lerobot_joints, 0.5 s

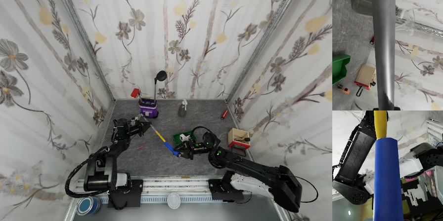R joints 47 61 29 27 -48 103, 126 13 263, -8 99 -6, -29 -8 -95, 24. L joints 2 80 31 31 58 -90, 338 172 195, 52 -83 -17, 29 -2 96, 11. Camera -112 73 897, 63 -2 -78, -1 -100 1
{"right_j1.pos": 47.0, "right_j2.pos": 60.6, "right_j3.pos": 29.4, "right_j4.pos": 27.2, "right_j5.pos": -47.9, "right_j6.pos": 103.4, "right_grip.pos": 25, "left_j1.pos": 1.7, "left_j2.pos": 79.7, "left_j3.pos": 31.5, "left_j4.pos": 31.5, "left_j5.pos": 58.0, "left_j6.pos": -90.2, "left_grip.pos": 12}

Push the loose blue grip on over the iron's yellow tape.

{"right_j1.pos": 49.7, "right_j2.pos": 60.0, "right_j3.pos": 29.9, "right_j4.pos": 26.4, "right_j5.pos": -39.2, "right_j6.pos": 103.8, "right_grip.pos": 0, "left_j1.pos": 1.3, "left_j2.pos": 79.9, "left_j3.pos": 31.1, "left_j4.pos": 31.8, "left_j5.pos": 60.1, "left_j6.pos": -89.8, "left_grip.pos": 0}
